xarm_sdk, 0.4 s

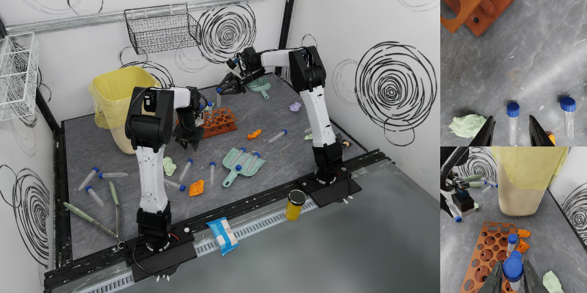R 466 -103 164, 5 94 -33, 99 -1 12, 20. L 295 97 65, 7 -6 -100, -67 -74 -1, 35. Camera -439 297 792, 66 -29 -69, -40 -92 0
right.set_servo_cartesian([466.0, -102.9, 164.4, 160.6, -69.7, 107.7])
right.set_gripper_position(184)
left.set_servo_cartesian([295.1, 96.8, 65.3, -179.7, -5.2, -42.1])
left.set_gripper_position(323)

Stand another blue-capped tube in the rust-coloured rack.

right.set_servo_cartesian([465.4, -99.7, 174.4, 158.6, -72.4, 110.5])
right.set_gripper_position(56)
left.set_servo_cartesian([276.0, 110.7, 55.5, -180.2, -0.1, -42.0])
left.set_gripper_position(333)
